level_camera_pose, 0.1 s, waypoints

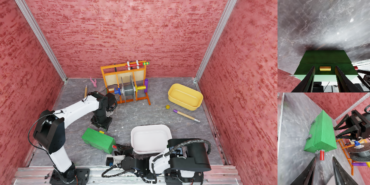R -120 800 248, -69 35 64, 26 -70 66, 40. L -213 782 363, -8 98 -17, 93 1 -38, 49. Camera 883, 0 77 63, 100 0 0
R470700312431535564526430566040 L447696341492598483593501462049

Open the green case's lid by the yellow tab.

R470701312431535564526430566040 L446695340493598484593501463048
